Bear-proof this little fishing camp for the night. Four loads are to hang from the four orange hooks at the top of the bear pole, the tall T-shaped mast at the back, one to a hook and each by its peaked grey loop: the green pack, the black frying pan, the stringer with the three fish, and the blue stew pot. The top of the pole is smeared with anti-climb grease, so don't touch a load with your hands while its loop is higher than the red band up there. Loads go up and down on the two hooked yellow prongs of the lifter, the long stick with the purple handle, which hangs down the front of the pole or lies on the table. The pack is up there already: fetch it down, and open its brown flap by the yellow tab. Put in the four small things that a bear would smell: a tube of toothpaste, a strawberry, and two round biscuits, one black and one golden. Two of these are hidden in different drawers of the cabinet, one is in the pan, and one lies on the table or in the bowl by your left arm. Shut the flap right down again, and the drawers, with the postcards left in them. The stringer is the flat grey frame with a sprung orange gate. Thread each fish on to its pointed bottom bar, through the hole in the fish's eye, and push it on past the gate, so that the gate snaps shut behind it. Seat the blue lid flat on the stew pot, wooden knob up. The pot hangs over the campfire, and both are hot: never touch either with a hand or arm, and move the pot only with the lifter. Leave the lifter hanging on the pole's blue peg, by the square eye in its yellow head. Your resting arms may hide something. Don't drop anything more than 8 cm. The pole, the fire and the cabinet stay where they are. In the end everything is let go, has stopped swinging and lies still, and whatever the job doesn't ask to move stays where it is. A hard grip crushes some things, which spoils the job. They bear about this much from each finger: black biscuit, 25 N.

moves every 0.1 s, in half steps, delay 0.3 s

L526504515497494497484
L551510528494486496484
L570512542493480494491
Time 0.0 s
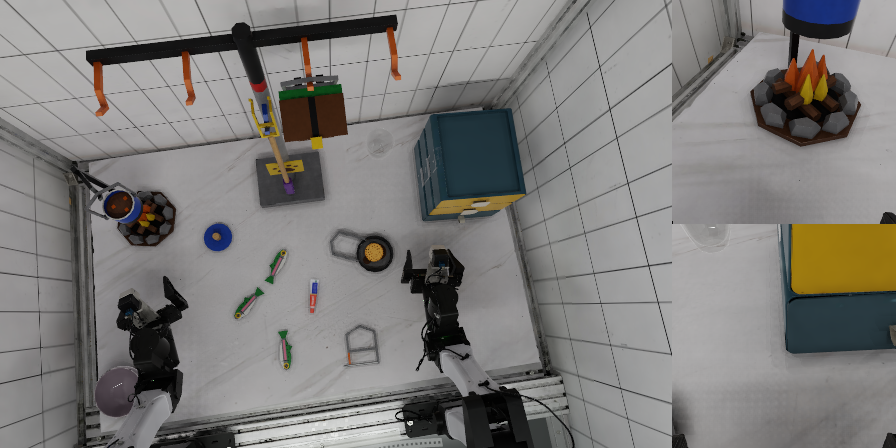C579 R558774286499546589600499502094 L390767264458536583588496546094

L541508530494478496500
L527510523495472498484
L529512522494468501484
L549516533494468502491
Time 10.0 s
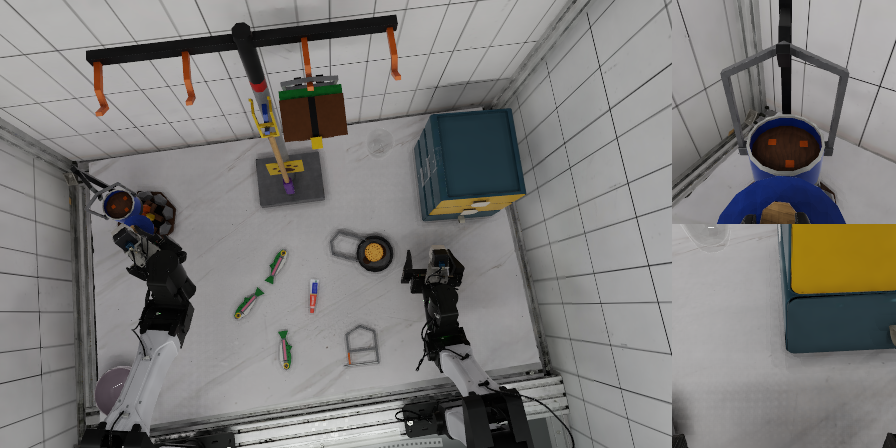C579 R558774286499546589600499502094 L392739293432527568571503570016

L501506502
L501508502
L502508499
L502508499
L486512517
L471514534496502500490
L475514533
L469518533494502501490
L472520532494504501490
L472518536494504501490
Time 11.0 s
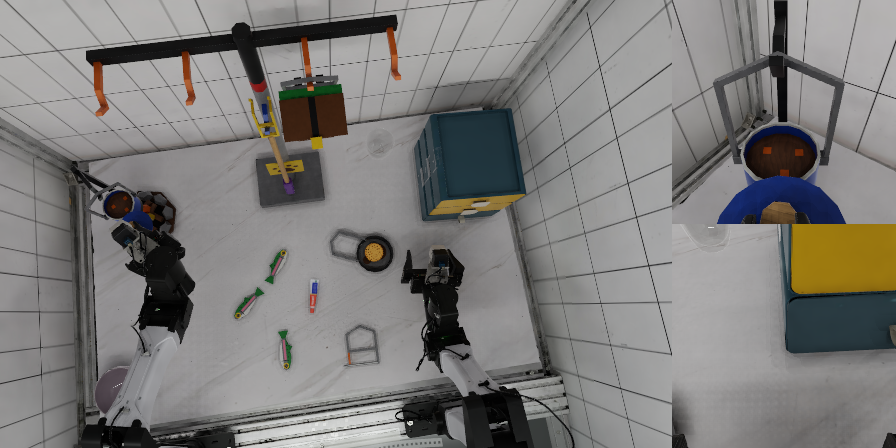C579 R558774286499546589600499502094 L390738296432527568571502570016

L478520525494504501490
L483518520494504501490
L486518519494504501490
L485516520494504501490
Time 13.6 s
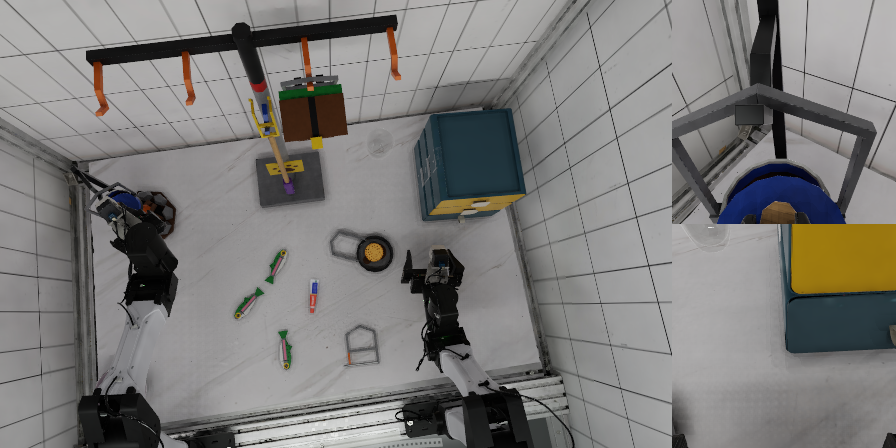C579 R558774286499546589600499502094 L381742307433530568572505569016

L485500511503496501490
L486500508
L491500504
L494498501
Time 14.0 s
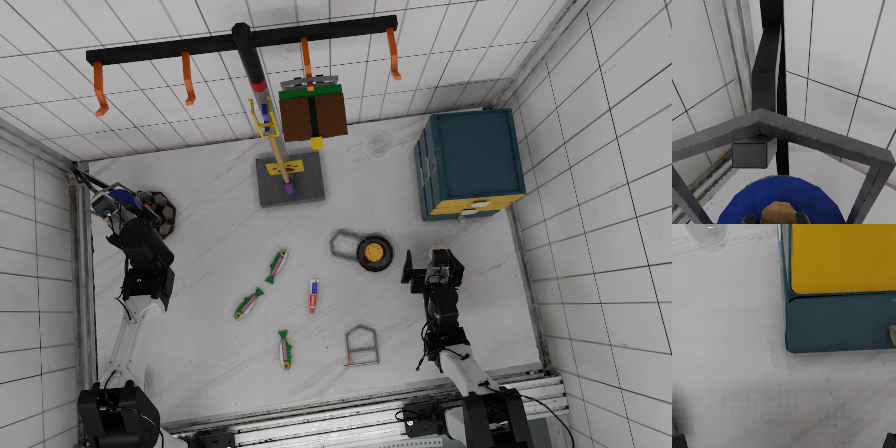C579 R558774286499546589600499502094 L378742309432529567571504570016

L497500499
L497504499
L497508499500498500490
L498510501
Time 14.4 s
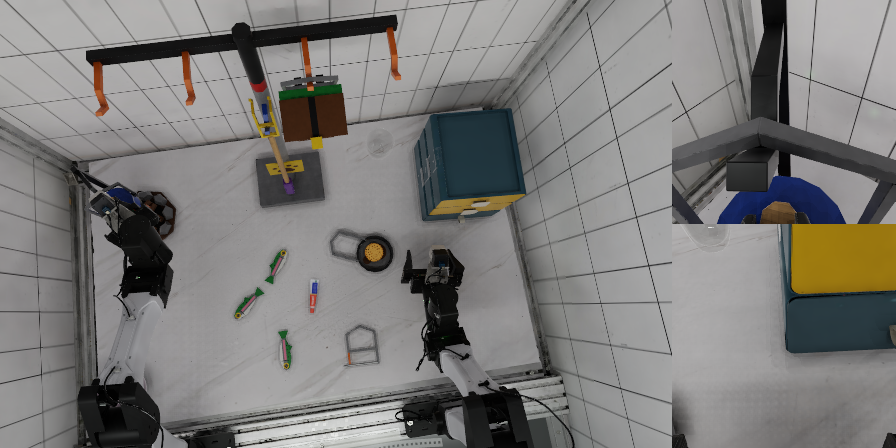C579 R558774286499546589600499502094 L377743309431529567571504571016

L497508499
L497504499
hold
hold
hold
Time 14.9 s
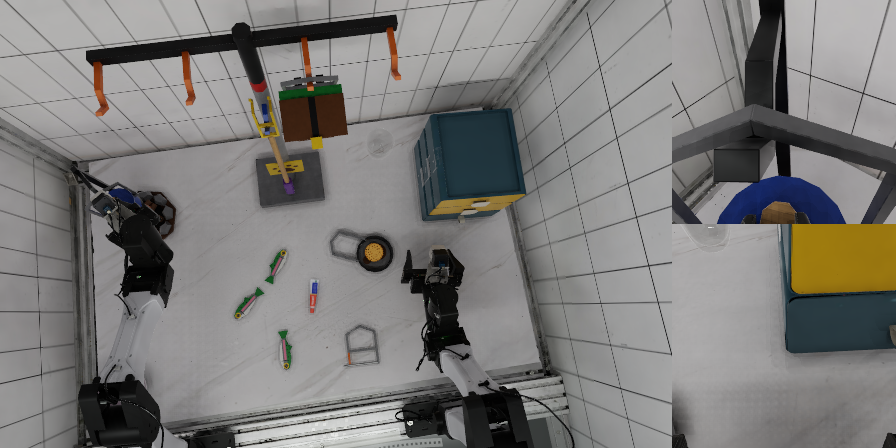C579 R558774286499546589600499502094 L377744310431530566571505571016

hold
L497500499502498499516
L497500499502498499516
L497502499500498500513
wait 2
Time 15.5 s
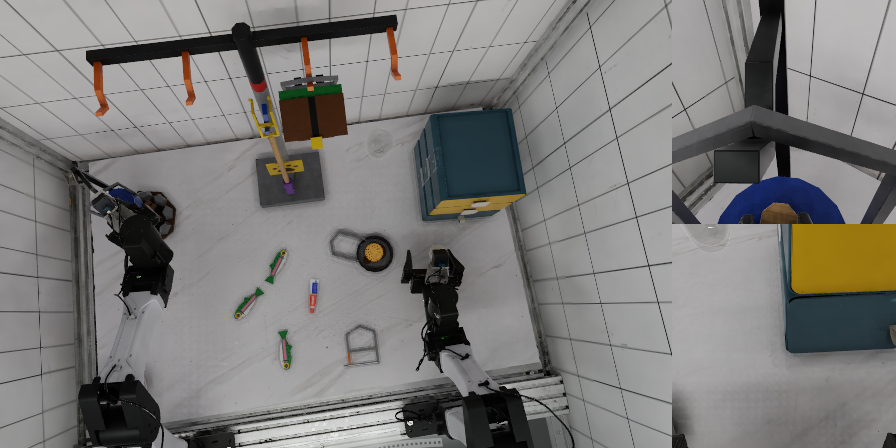C579 R558774286499547589600499502094 L377744310431530566571505571024

hold
L505496491500500500500
L513490486500502500500
L529484470
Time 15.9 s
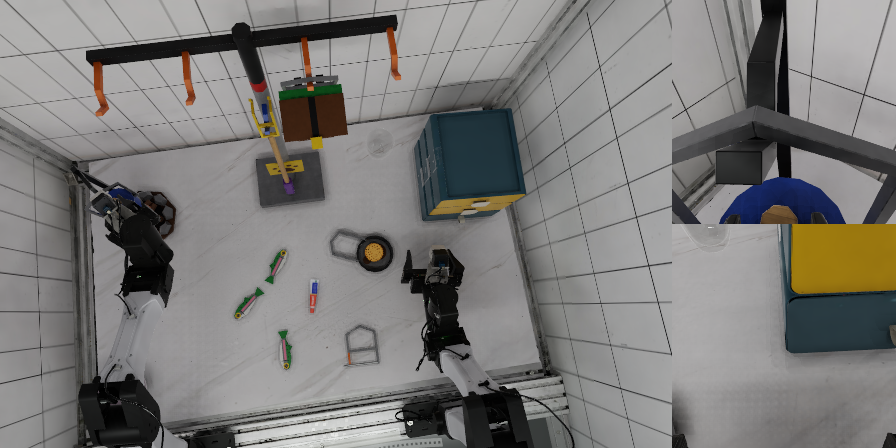C579 R558774286499547589600499502094 L377744310431529566570505571031

L544478455502504499500
L555460446504504500500
L565446448508506499500
L559446455509504501500
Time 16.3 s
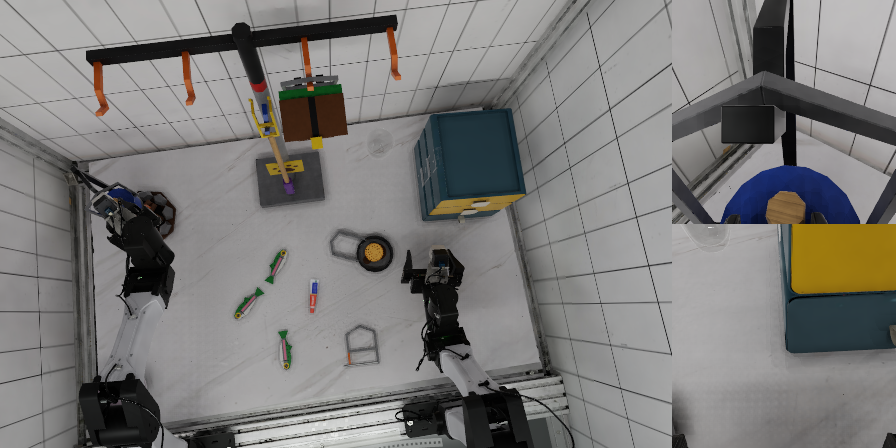C579 R558774286499547589600499502094 L377747307431531565570507571031

L538460466506502499500
L530472468
L526478469
L530478468
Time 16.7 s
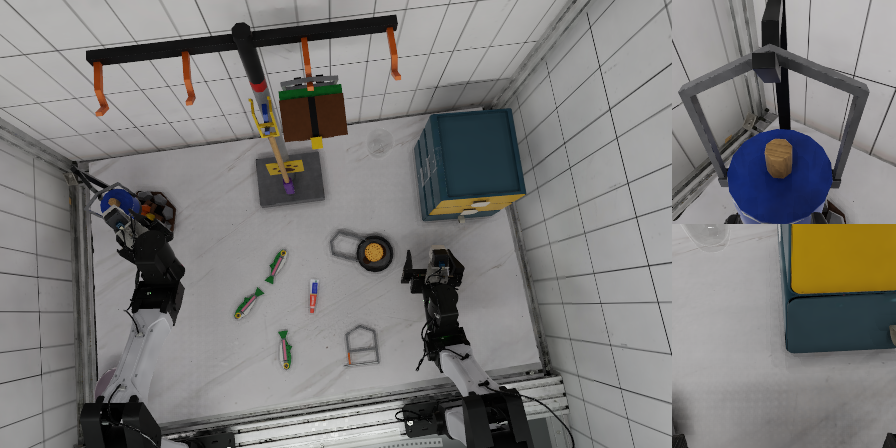C579 R558774286499547589600499502094 L385742301432530567571506570031

L530474470
L527474471
L525480472
L525482472
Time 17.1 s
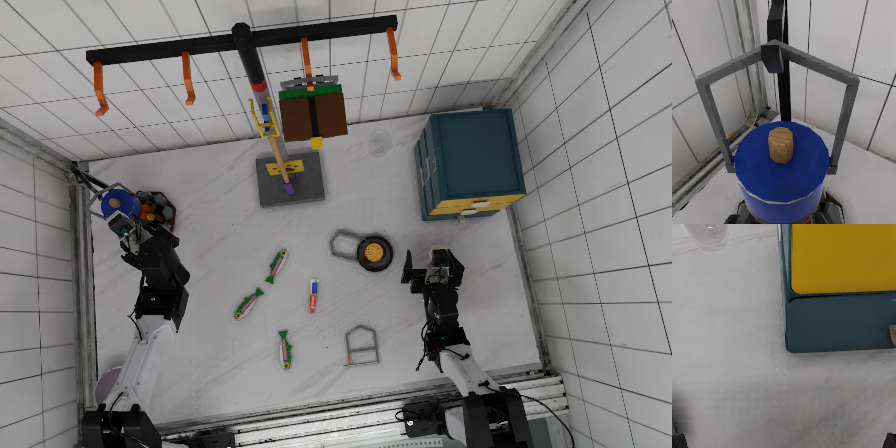C579 R558774286499547589600499502094 L388741298432530567571506570031

L526484474
L522482475
L517482480
L512484482
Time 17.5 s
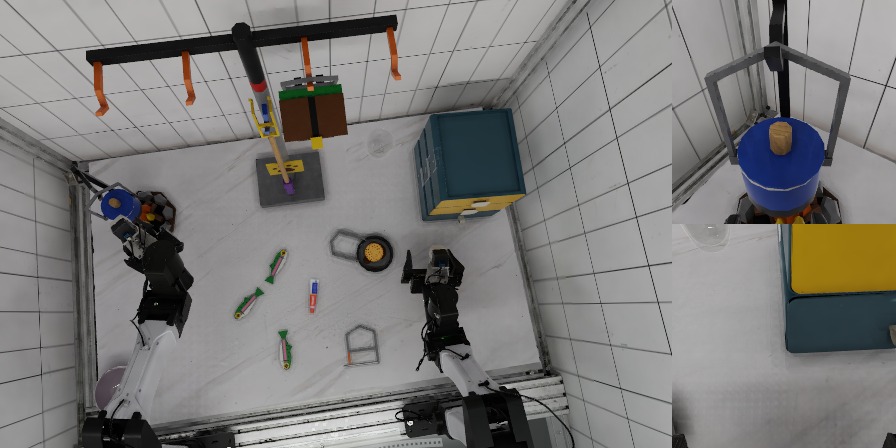C579 R558774286499547589600499502094 L390740296432529567571505570031

L511486484
L513488484
L510486489
L508490492
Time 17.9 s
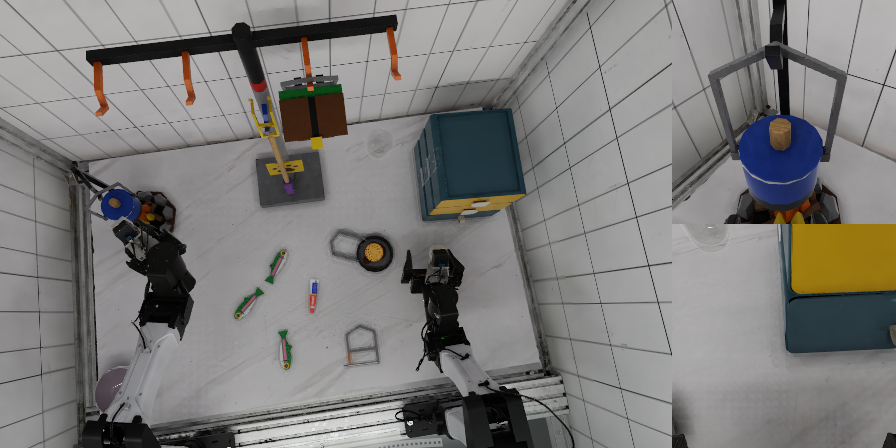C579 R558774286499547589600499502094 L391740295431529567571505571031

hold
L500506500
L500506500
hold
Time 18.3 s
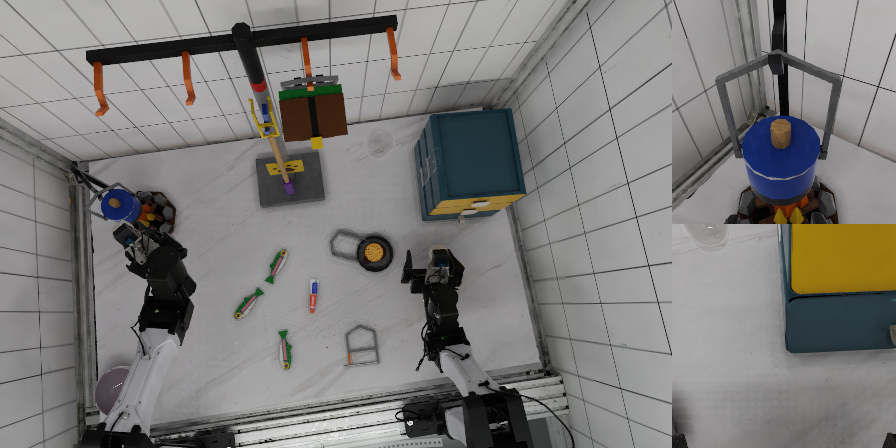C579 R558774286499547589600499502094 L392737294432529568571504570031

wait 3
L526522480477518503500
L552542460453536507500
L575556442433552507500
L587556439425562508500
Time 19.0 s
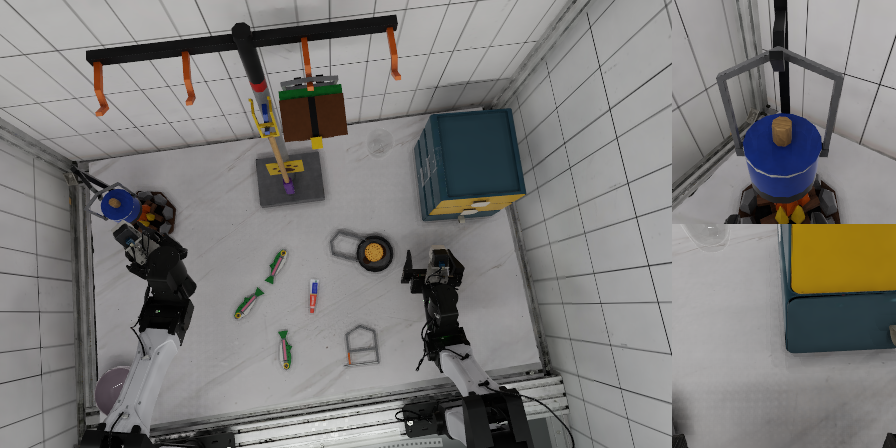C579 R558774286499547589600499502094 L392738293432530567571505570031

L589566433420566506506
L591582428415568506506
L592592421412568503506
L595590418411570501500
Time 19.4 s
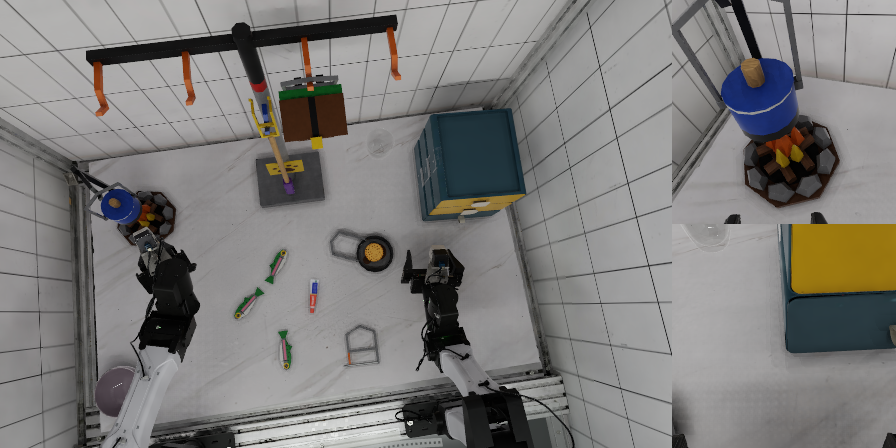C579 R558774286499547589600499502094 L402743285446546570584524549032

L595576418414570498500
L596568420419570494500
L598574414417568490500
L598588408412568488500
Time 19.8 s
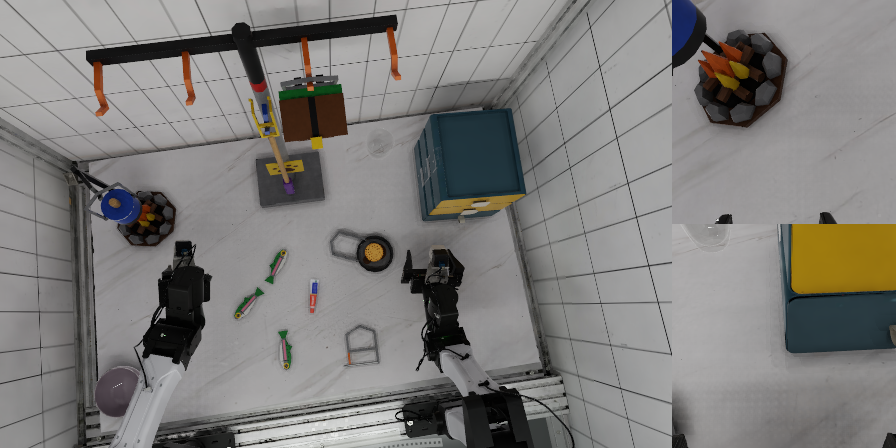C579 R558774286499547589600499502094 L415755273465573559592538508038

L592586406416564486500
L585574409421558484500
L575560416429550482500
L570552424436544482500
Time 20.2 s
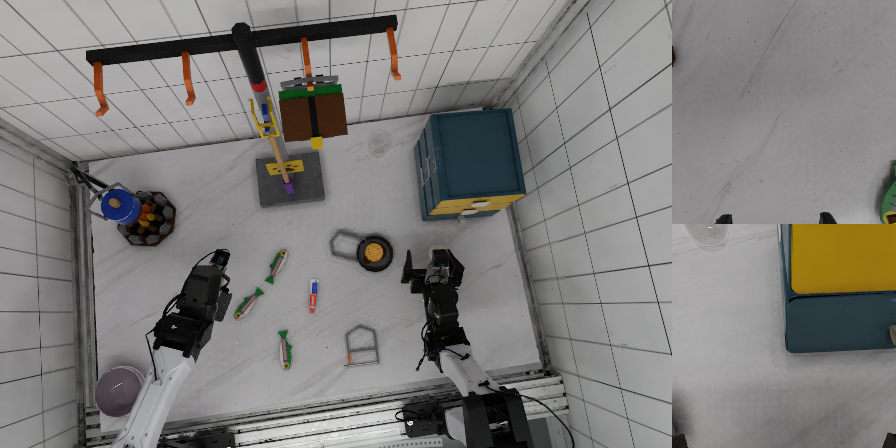C579 R558774286499547589600499502094 L429764263484592536589529466038

L548534445454530485500
L530520459469518489500
L515506474482510493500
L511502484489506494500
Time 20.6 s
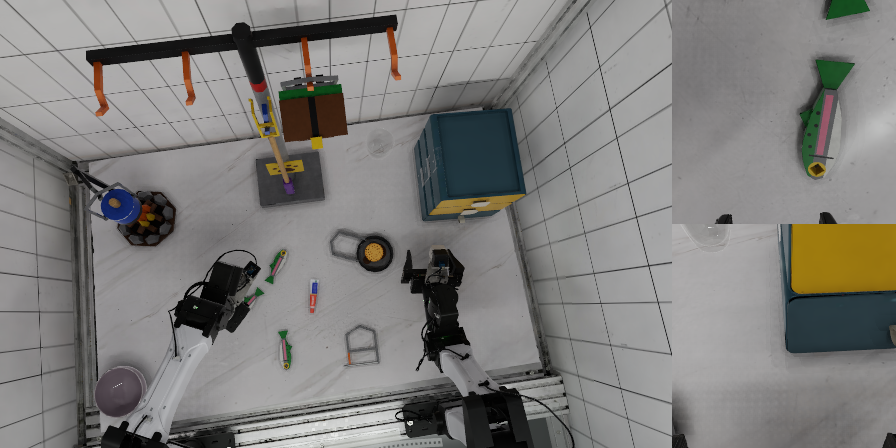C579 R558774286499547589600499502094 L439773253494599509579510440038

L511502491491504493500
L511502491491504495500
L508502494491502495500
L504506494495502498500
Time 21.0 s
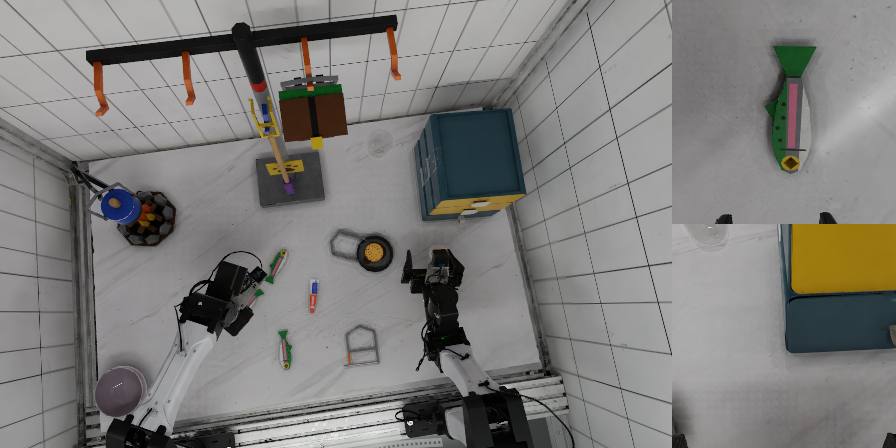C579 R558774286499547589600499502094 L441774250496600502577504436038

L502506495
L500504496
L498504496
L499504498
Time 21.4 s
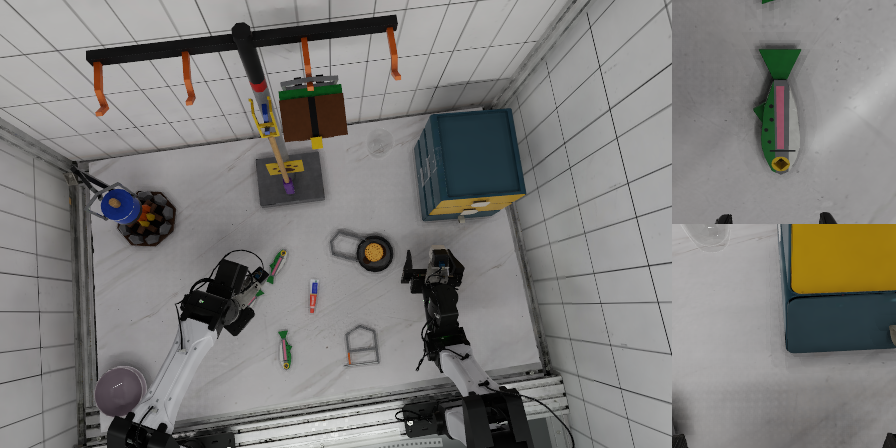C579 R558774286499547589600499502094 L442774250499600500576501435038

hold
L499502498
L499502498
hold
L497502499
L497502499
hold
L502528504
L505550507
L506552508
L509546516
L509534522506500498500
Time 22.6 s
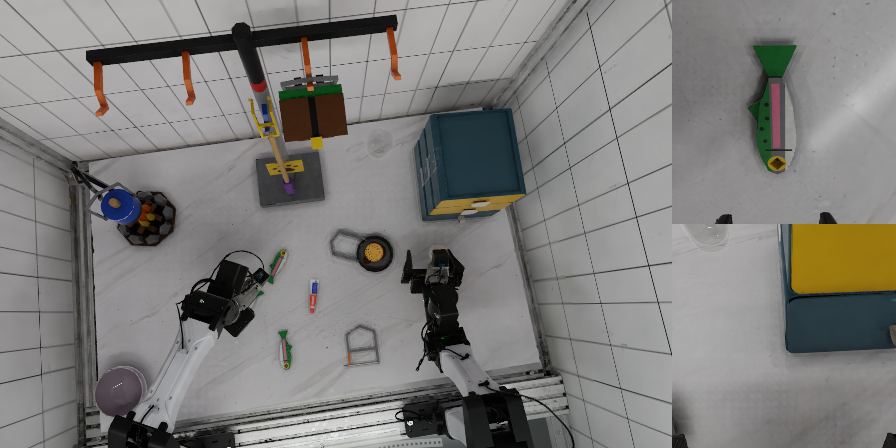C579 R558774286499547589600499502094 L442776249499600498576500434038

L508530523507500497500
L507530517
L506520513
L506516513
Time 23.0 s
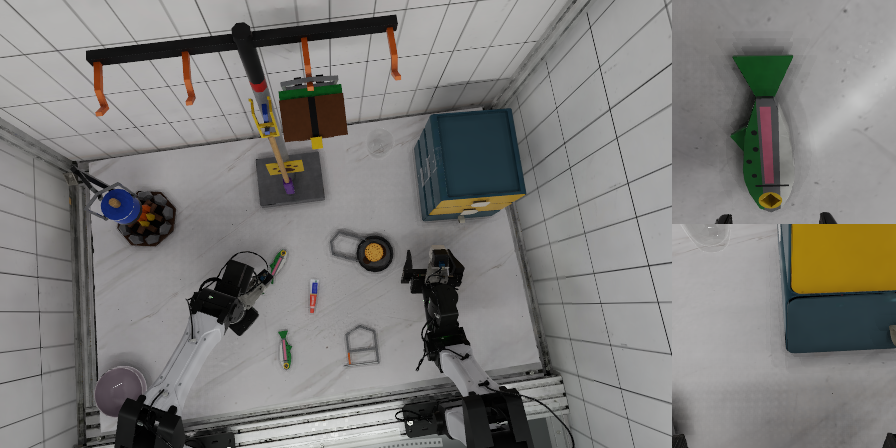C579 R558774286499547589600499502094 L443784249498600496575499434038

L506514513
L505516511
L503518507
L503518507
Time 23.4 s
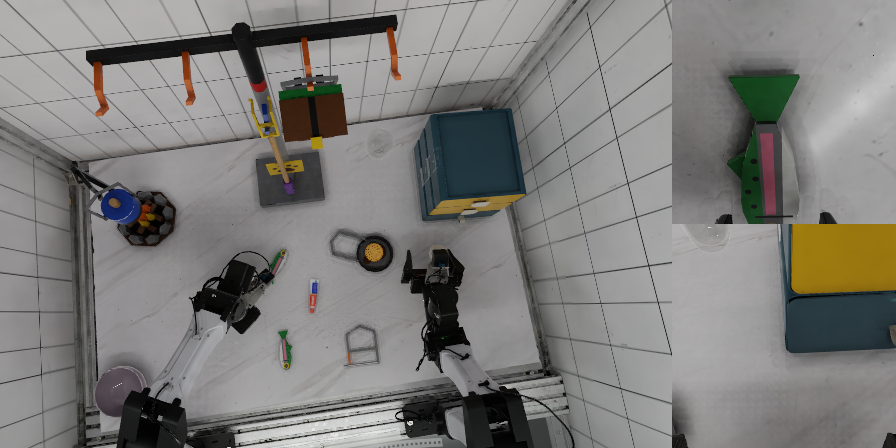C579 R558774286499547589600499502094 L443788250498600497575499434038

L503512507
L504506509
L504502509
L503500507
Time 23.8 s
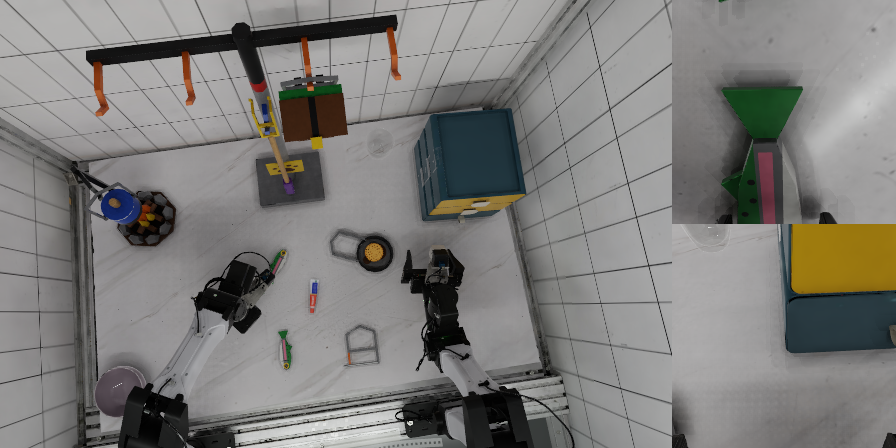C579 R558774286499547589600499502094 L443791250498600497575499434038

L502500506
L502500506
L502500504
hold
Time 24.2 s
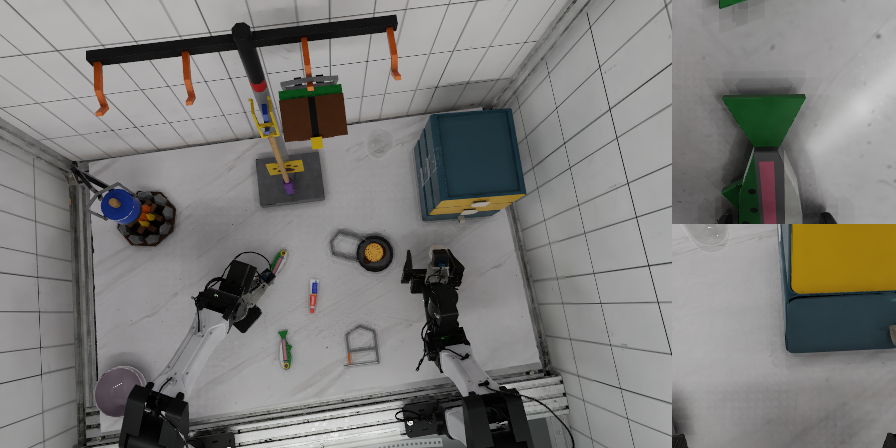C579 R558774286499547589600499502094 L443791250498600498575500434038

hold
hold
hold
L500500500500500500479
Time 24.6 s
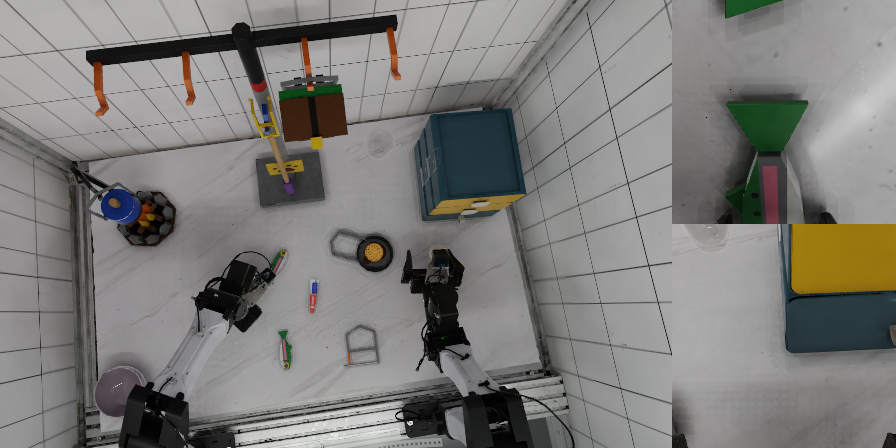C579 R558774286499547589600499502094 L443791251499600498575500434038

L500500500500500500479
L500500500500500500488
L500500500500500500491
L500500500500500500491
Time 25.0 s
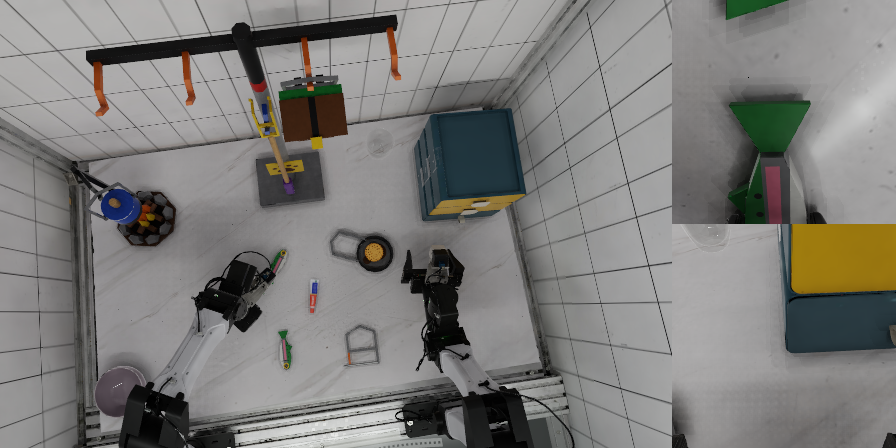C579 R558774286499547589600499502094 L444791251499600499575500434029

L500500500500500500491
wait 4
L501474502500512500490
L499450503500524500490
L499450509500548500490
L499456513502570499490
L498468512504586498490
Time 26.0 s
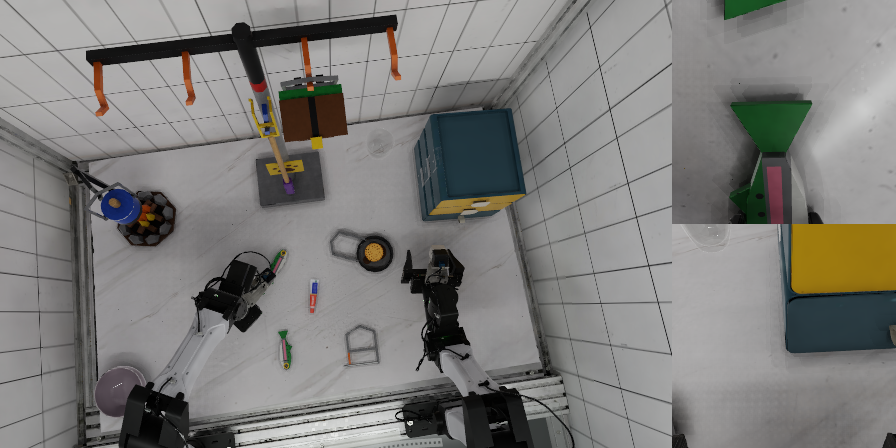C579 R558774286499547589600499502094 L443791251499600498574500433027

L496476511502594499490
L495478513504598498490
L496478517504598498490
L496480517504600498490
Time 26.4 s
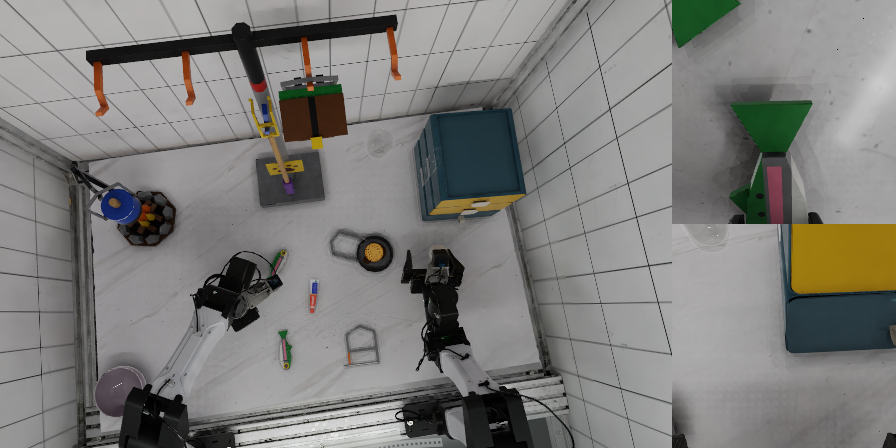C579 R558774286499547589600499502094 L444788252499600497550498413027

L495482518504600498490
L492486517502598499490
L491488515500596500490
L490502513500572500490
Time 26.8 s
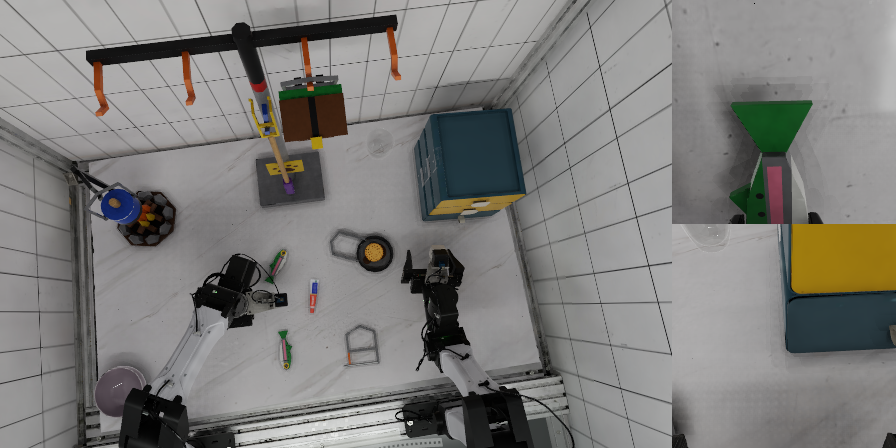C579 R558774286499547589600499502094 L444787253499600498505499400027

L491514508500548500490
L492526506500526500490
L492534506500514500490
L491526504500506500490
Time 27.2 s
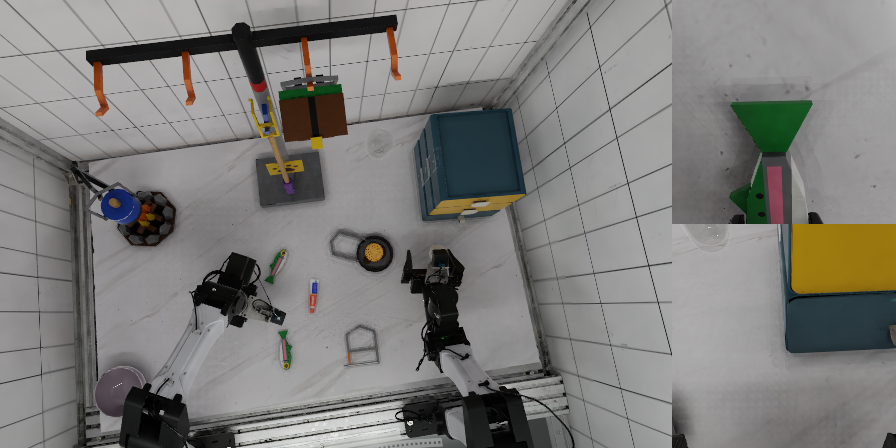C579 R558774286499547589600499502094 L444787255500600499464499407027

L491514504
L492502506
L492498506
L492498506
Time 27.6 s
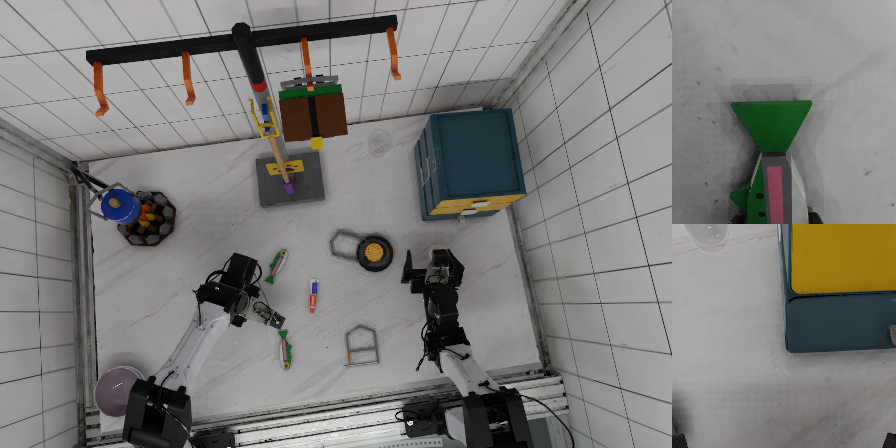C579 R558774286499547589600499502094 L444791255500600498457498410027

L493498505
L493498505
L493498503
L493498503
L494500502
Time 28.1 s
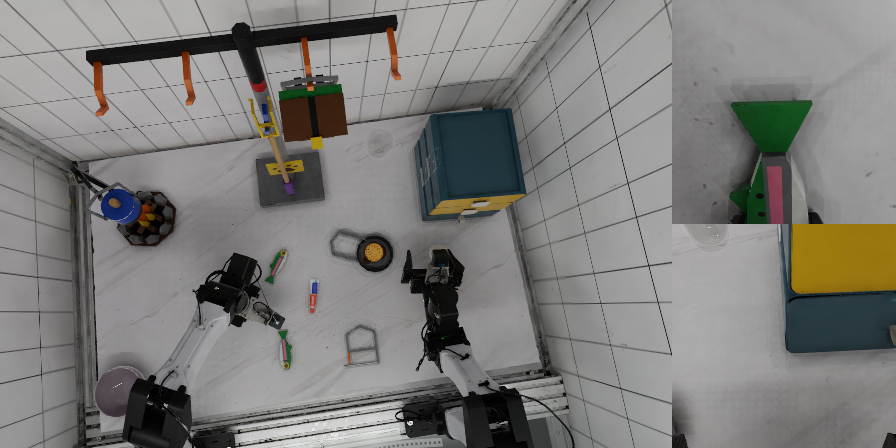C579 R558774286499547589600499502094 L444791255500600498456498410027

hold
hold
hold
hold
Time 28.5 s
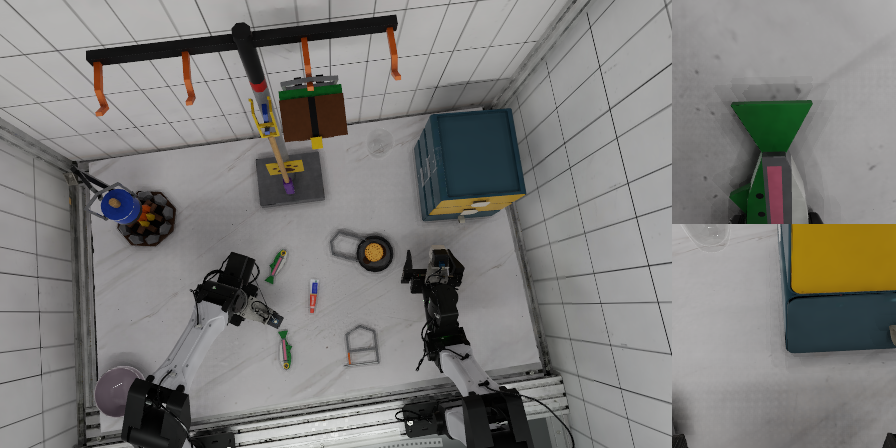C579 R558774286499547589600499502094 L443791255501600499457499410027

hold
L501500497499502503516
L501498497499502503516
L501498497498502501512
hold
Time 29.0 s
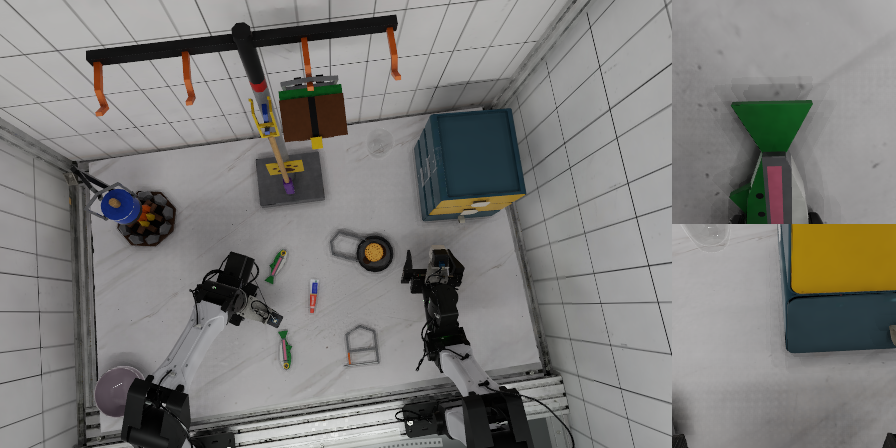C579 R558774286499547589600499502094 L443791256501600499457499410028

hold
L503500497
hold
hold
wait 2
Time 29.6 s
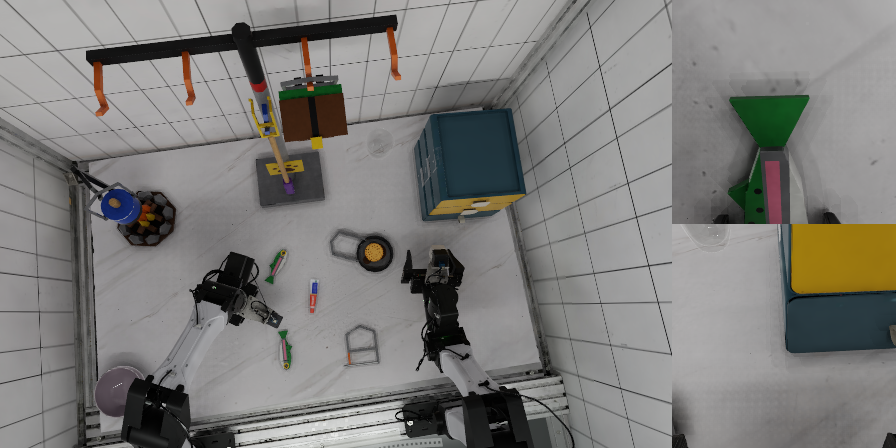C579 R558774286499547589600499502094 L443791256500600499456499410041

hold
hold
L504456500502496499500
L506414498502492499500
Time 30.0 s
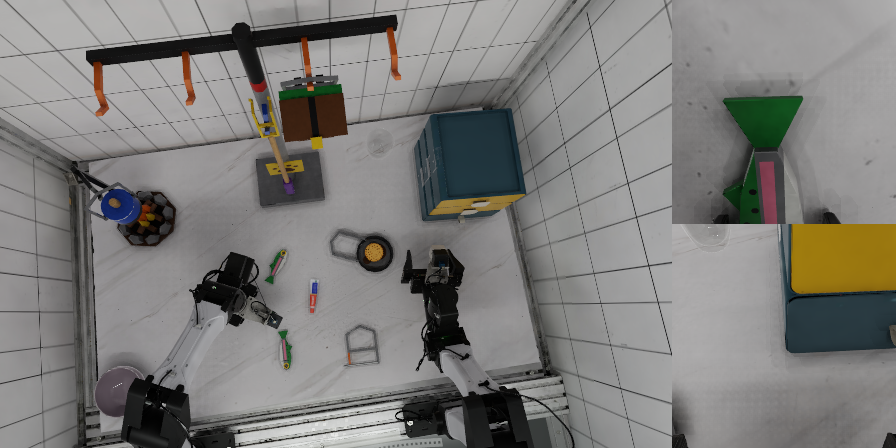C579 R558774286499547589600499502094 L443791255500600498456498410041

L516414482502464499500
L530426463504438498500
L539452444502416499500
L542474436500402500500
L540484435498392501500
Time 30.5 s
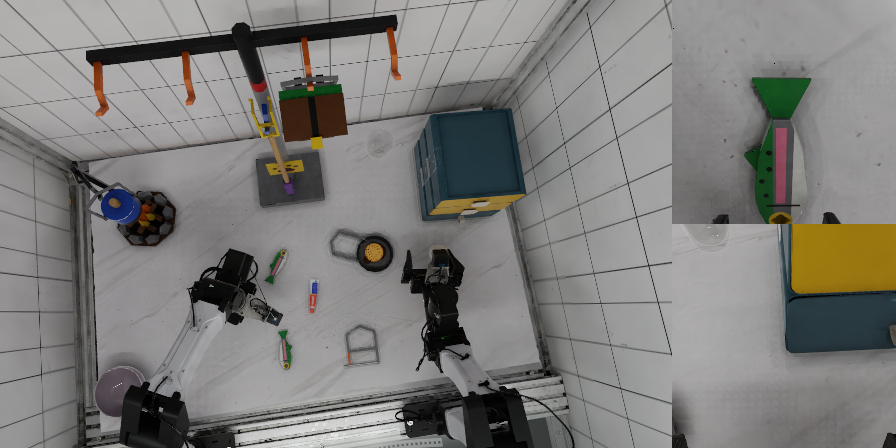C579 R558774286499547589600499502094 L444784256500600499463499407041

L538484440500386500500
L539480444504384498500
L540478446506384499500
L540480446506384499500
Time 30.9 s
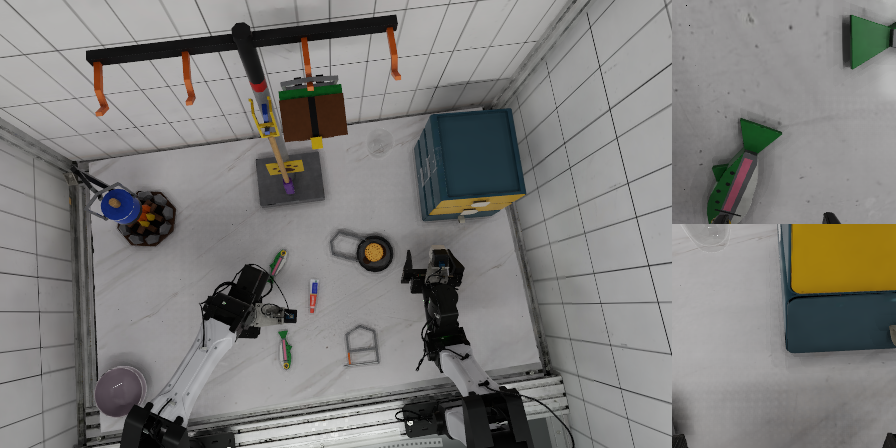C579 R558774286499547589600499502094 L451780246498600497503497400041

L541480448506384498500
L539482448506382498500
L539482448506382498500
L541482448506382498500
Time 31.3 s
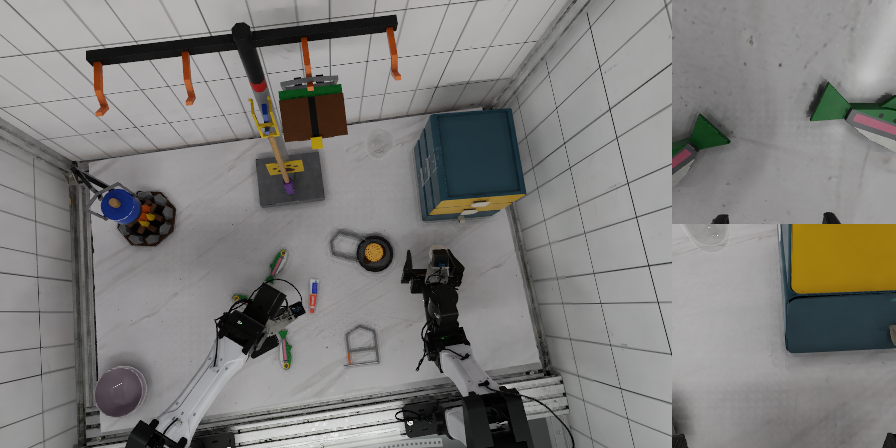C579 R558774286499547589600499502094 L457779237497600497552499414041

L539484448506384498500
L532484453506394499500
L526484460506404499500
L523486466504414500500
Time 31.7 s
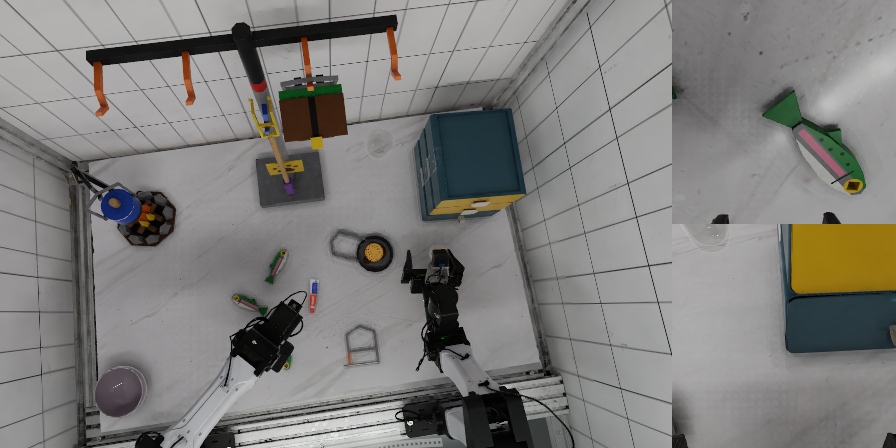C579 R558774286499547589600499502094 L464777228497600497587501451041

L519486468504420500500
L510488478504442500500
L503490488506462498500
L497490497506476498500
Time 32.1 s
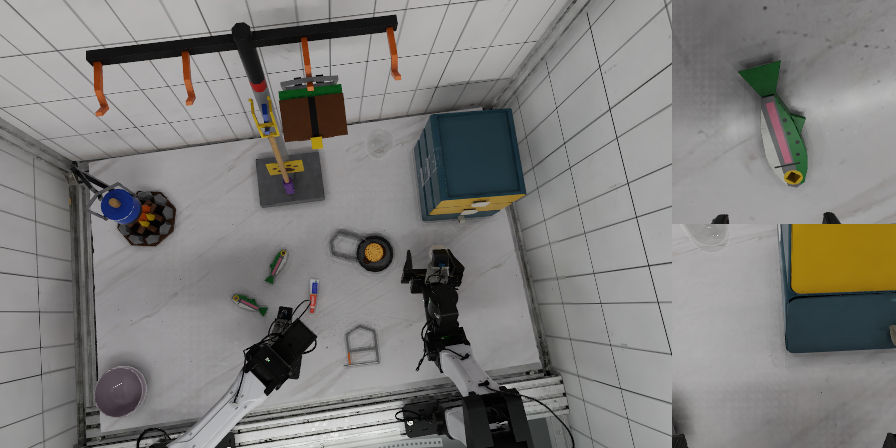C579 R558774286499547589600499502094 L470776222497600497600503492041

L495490498506486498500
L496490500506492498500
L496490500506494498500
L496492502506496498500
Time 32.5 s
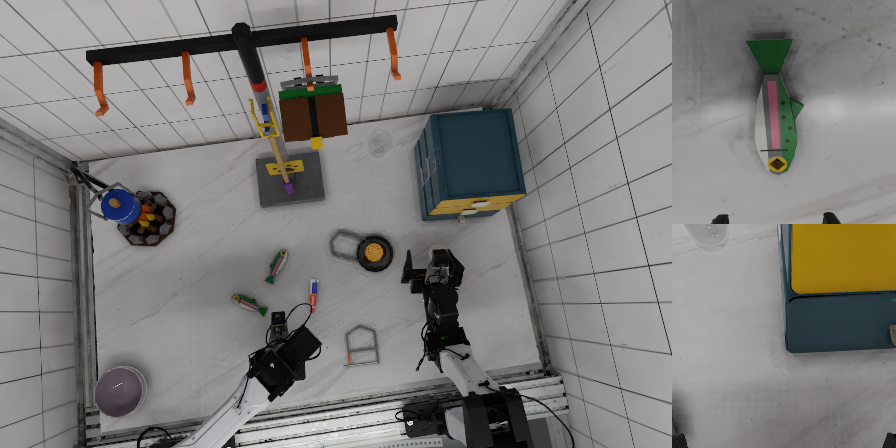C579 R558774286499547589600499502094 L471776219497600496600503509041

L500496504
hold
L500502504
hold
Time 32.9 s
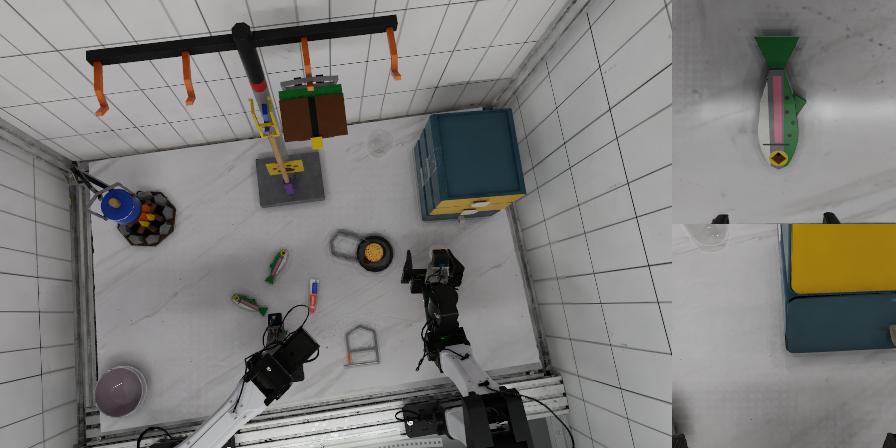C579 R558774286499547589600499502094 L471775219499600497599502513041

hold
hold
hold
hold
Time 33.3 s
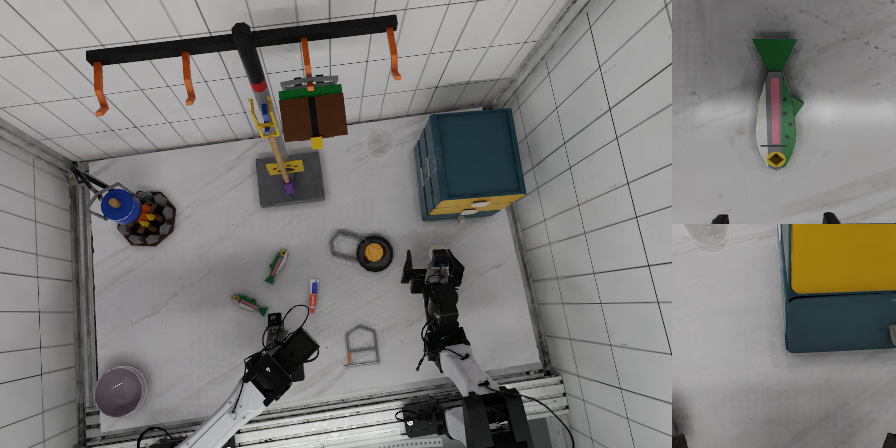C579 R558774286499547589600499502094 L471775219499600498599501513041

hold
L498528505
L496548511
L497550512
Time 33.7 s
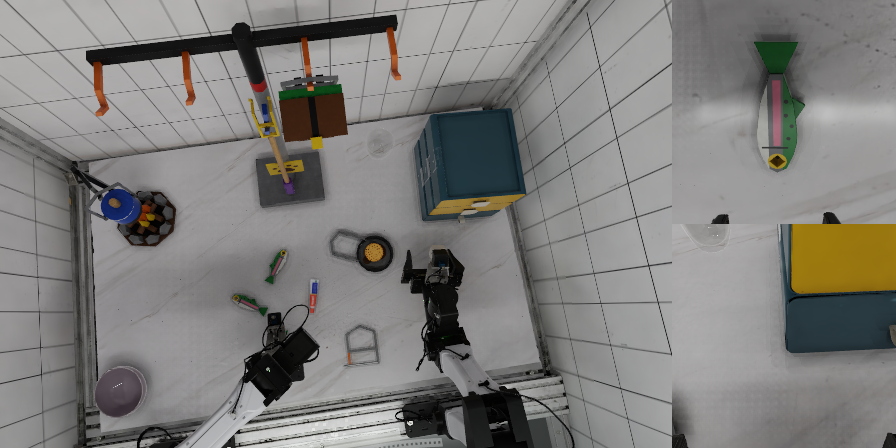C579 R558774286499547589600499502094 L471775219499600498599501513041

L500552515
L502548519
L501546517
L500540515501502502500
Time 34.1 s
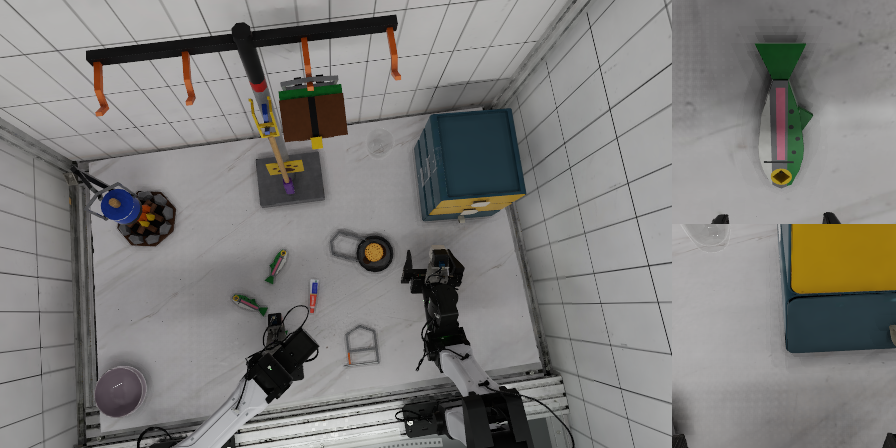C579 R558774286499547589600499502094 L470780219498600498599502513041

L499530513
L498526512
L497526508
L496530506
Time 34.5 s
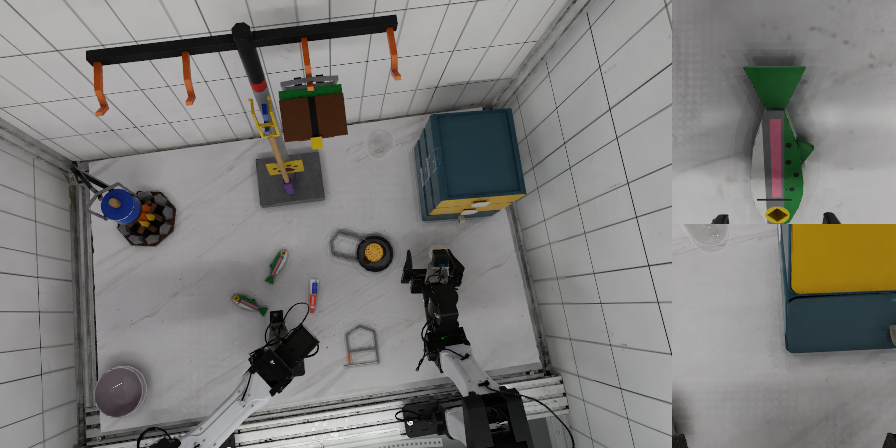C579 R558774286499547589600499502094 L471786221498600499599502512041

L495532504
L495530504
L495524504
L496516506
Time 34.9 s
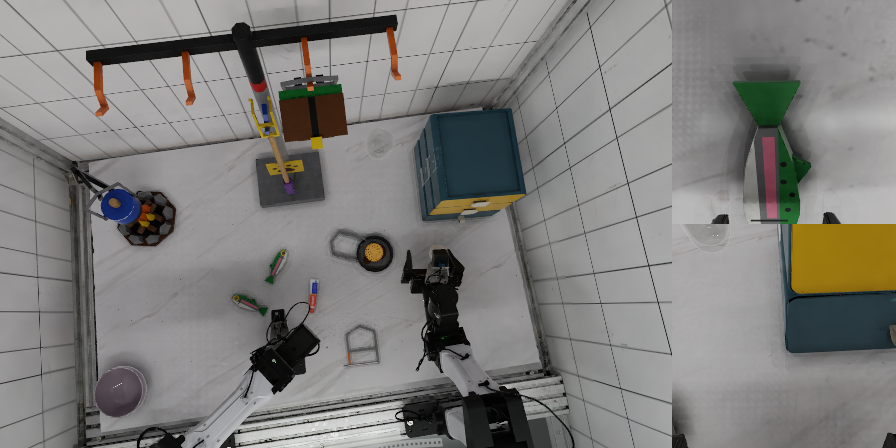C579 R558774286499547589600499502094 L471788221499600500599501512041

L496512506
L495512504
L494512502
L494512502
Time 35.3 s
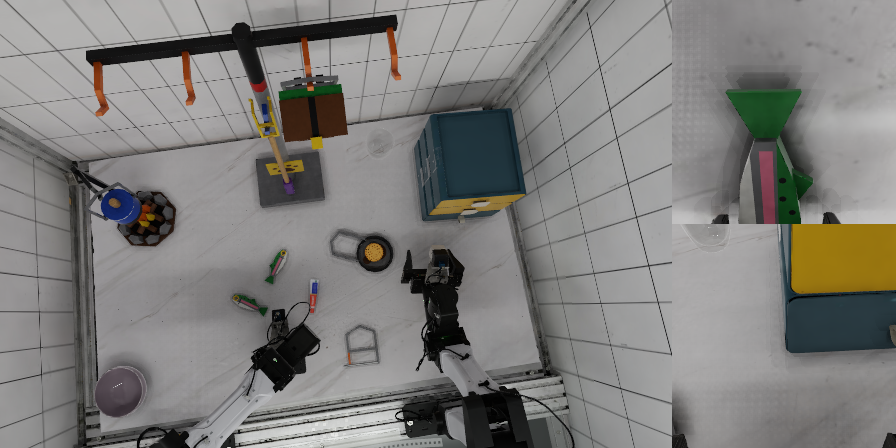C579 R558774286499547589600499502094 L471790222499600500599501512041

L494510502
L496504502
hold
hold
